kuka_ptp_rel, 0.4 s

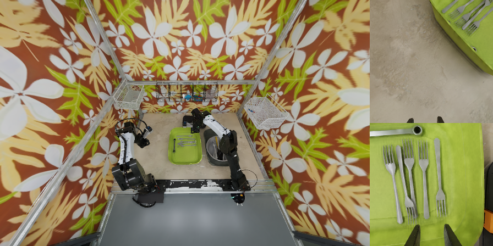R joints 32 132 128 -72 -16 -53, 405 -2 126, 5 35 -93, 100 -7 3, 28. L joints 23 81 72 -72 20 61, 271 355 174, 28 -25 -93, -65 -76 1, 28. Camera -119 64 893, 63 0 -78, -1 -100 0

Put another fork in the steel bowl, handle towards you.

R: PTP_REL {A1 -0.08, A2 -0.03, A3 -0.01, A4 -0.02, A5 -0.15, A6 0.00}
R: GRIP(27.5)
L: GRIP(27.2)
